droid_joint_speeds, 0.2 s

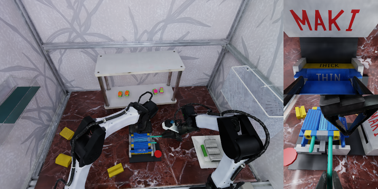R joints 8 100 50 -27 -56 -76, 282 -123 78, 0 84 -54, 100 1 0, 7. L joints -46 120 97 -58 -10 -48, 316 8 82, 21 0 -98, 2 -100 0, 76. Camera -116 22 828, 70 -4 -72, -6 -100 0

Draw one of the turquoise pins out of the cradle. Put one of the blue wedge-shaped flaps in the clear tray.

[-0.11, 0.04, 0.04, -0.09, -0.05, -0.09, 1.00, 0.01, -0.01, 0.02, -0.03, 0.02, -0.03, 0.24]
